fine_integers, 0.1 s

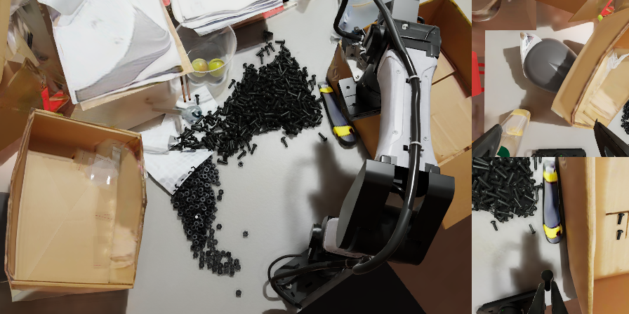R 179 -409 152, 8 -4 -100, -32 -95 1, 5. L 269 274 304, 43 -2 -90, -1 -100 2, 92. Camera -14 -18 932, 29 -19 -94, -55 -84 0
17861,-40929,15158,30757,-5027,1373,498,26896,27377,30389,30460,-79,6916,9177

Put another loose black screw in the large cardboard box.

16740,-43313,16860,30853,-4048,1690,48,26905,27376,30408,30455,-80,6930,9180
